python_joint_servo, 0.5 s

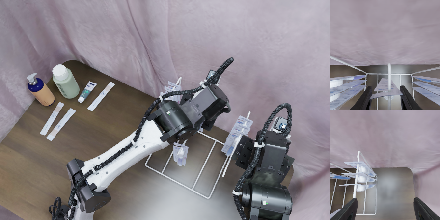R joints 16 88 104 -63 12 12, 387 -154 330, 70 -1 -71, -1 -100 0, 79. L joints -31 112 125 -65 -21 -23, 451 35 291, 68 1 -73, 0 -100 -2, 41. Camera 64 -43 1063, 38 20 -91, 46 -89 0
right.servo_j([0.278, 1.539, 1.824, -1.103, 0.206, 0.207])
right.gripper.move(0.079)
left.servo_j([-0.534, 1.951, 2.182, -1.128, -0.370, -0.399])
left.gripper.move(0.041)

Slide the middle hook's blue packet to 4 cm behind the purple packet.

left.servo_j([-0.554, 1.878, 2.060, -1.104, -0.374, -0.421])
left.gripper.move(0.035)
